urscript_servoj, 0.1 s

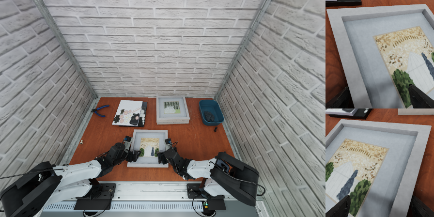R joints 55 83 14 30 16 30, 218 -69 29, 64 46 -61, 39 -89 -25, 87. L joints -38 73 10 19 -1 -20, 224 125 25, 58 -44 -69, -38 -89 24, 83. Camera -45 -57 802, 63 -1 -78, 0 -100 1
servoj([0.9638, 1.4547, 0.2487, 0.5229, 0.2795, 0.5288]) # right
rq_move(20) # right
servoj([-0.6718, 1.2700, 0.1785, 0.3403, -0.0217, -0.3561]) # left
rq_move(29) # left

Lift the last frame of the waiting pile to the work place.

servoj([0.9396, 1.4433, 0.2163, 0.6034, 0.2235, 0.5026]) # right
rq_move(22) # right
servoj([-0.6522, 1.3081, 0.1537, 0.4884, 0.0092, -0.3608]) # left
rq_move(32) # left
